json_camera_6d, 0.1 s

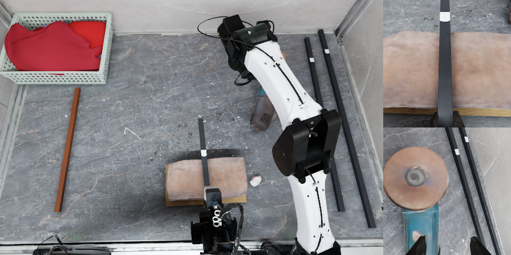R 233 -166 754, 66 -2 75, 75 6 -65, 45. L 44 194 662, -7 -50 86, 100 -7 4, 14. Camera 781, 0 -37 -93
{"right": {"position": [0.233, -0.166, 0.754], "rotation": [0.030, -0.998, -0.059, 0.754, 0.061, -0.654], "gripper": 0.045}, "left": {"position": [0.044, 0.194, 0.662], "rotation": [-0.043, -0.860, -0.509, 0.996, -0.075, 0.042], "gripper": 0.014}}

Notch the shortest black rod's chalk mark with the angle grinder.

{"right": {"position": [0.232, -0.164, 0.757], "rotation": [0.044, -0.997, -0.060, 0.762, 0.072, -0.644], "gripper": 0.086}, "left": {"position": [0.044, 0.194, 0.662], "rotation": [-0.043, -0.860, -0.509, 0.996, -0.075, 0.042], "gripper": 0.000}}
